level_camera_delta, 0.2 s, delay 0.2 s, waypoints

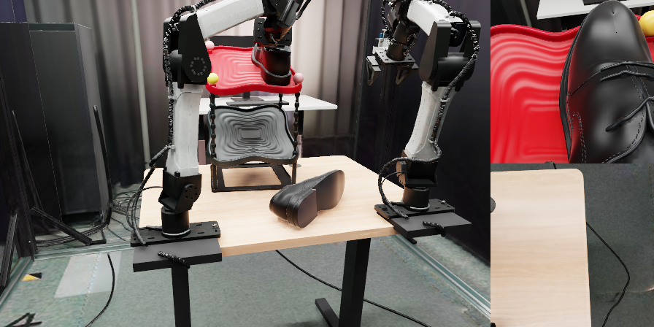R 436 99 1154, -8 86 50, 98 -1 19, 94. L 60 -14 1099, -17 30 94, 98 8 16, 29. Camera 424, 0 31 95, 100 0 0

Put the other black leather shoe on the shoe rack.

R500500500 L506450437524504493520
